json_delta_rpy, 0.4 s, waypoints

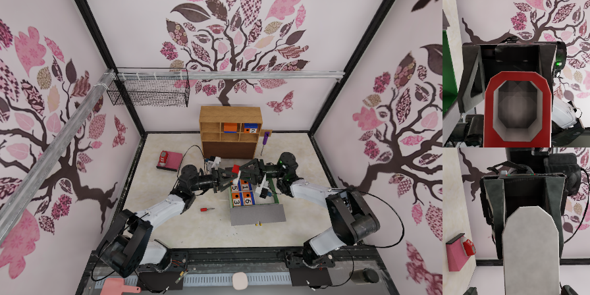R 281 -24 247, -3 100 0, 0 0 100, 61. L 252 9 254, 15 -99 0, -2 0 100, 36. Camera -112 77 890, 64 -2 -77, -2 -100 1

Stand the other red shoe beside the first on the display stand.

{"right": {"position": {"x": 28.6, "y": -27.5, "z": 2.0}, "rotation": {"roll": -0.6, "pitch": 16.7, "yaw": -15.2}, "grip": 0.67}, "left": {"position": {"x": 43.1, "y": 84.8, "z": -38.3}, "rotation": {"roll": 10.7, "pitch": -14.0, "yaw": 12.8}, "grip": 0.34}}
